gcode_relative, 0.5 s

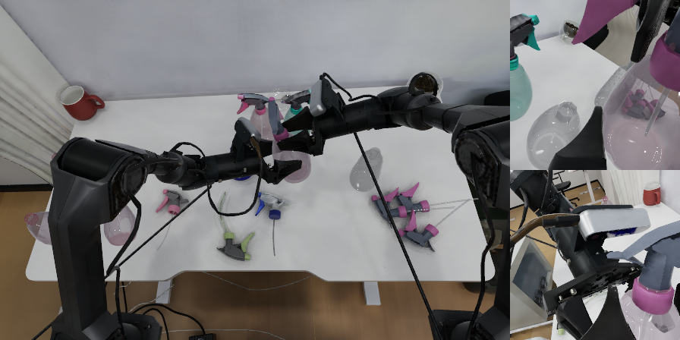R 391 -8 267, 1 93 -36, 96 -12 -27, 50. L 375 -13 208, 30 -91 -29, -82 -40 40, 75. Camera 2 -1 850, 47 9 -88, 0 -100 -10

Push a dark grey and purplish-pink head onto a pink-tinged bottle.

T1 G91 G1 X-4.9 Y-50.2 Z26.2 A-5.7 B1.5 C-1.7 S61.7
T2 G91 G1 X-2.1 Y-13.1 Z-16.0 A3.3 B-1.8 C7.7 S35.5
